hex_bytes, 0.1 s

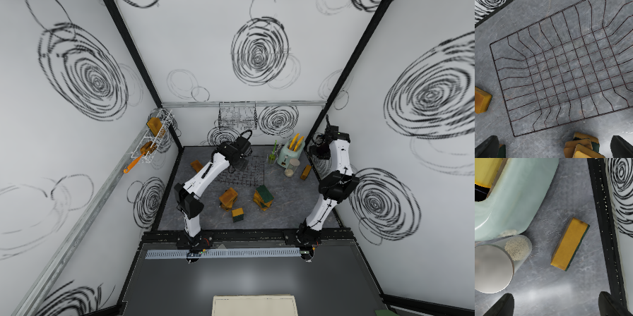R 496 659 558, 4 95 32, 98 3 -20, 69. L -13 618 481, 1 85 53, 87 25 -42, 92. Camera 889, 0 77 64, 100 0 0

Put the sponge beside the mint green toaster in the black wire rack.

7D082C8677DA7788B53EB800800800800800800000
